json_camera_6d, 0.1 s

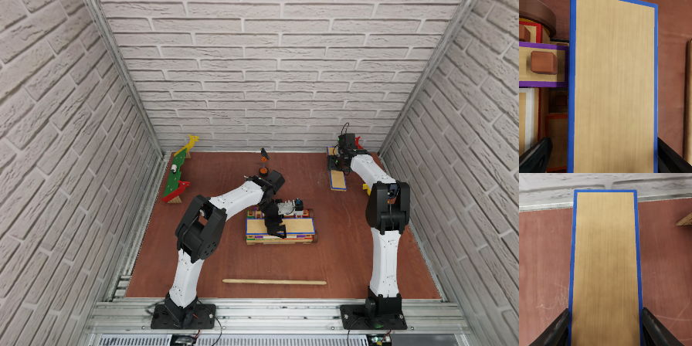R 355 -34 1080, 7 9 99, 99 7 -7, 63. L 86 201 897, 46 68 57, 1 64 -77, 87. Camera 903, 0 -63 -78
{"right": {"position": [0.355, -0.034, 1.080], "rotation": [0.080, -0.993, 0.087, 0.995, 0.074, -0.074], "gripper": 0.063}, "left": {"position": [0.086, 0.201, 0.897], "rotation": [0.888, -0.358, -0.289, 0.006, 0.637, -0.771], "gripper": 0.087}}

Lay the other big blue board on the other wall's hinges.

{"right": {"position": [0.354, -0.034, 1.080], "rotation": [0.080, -0.993, 0.087, 0.995, 0.074, -0.074], "gripper": 0.023}, "left": {"position": [0.082, 0.215, 0.881], "rotation": [0.912, -0.363, -0.193, 0.011, 0.491, -0.871], "gripper": 0.088}}
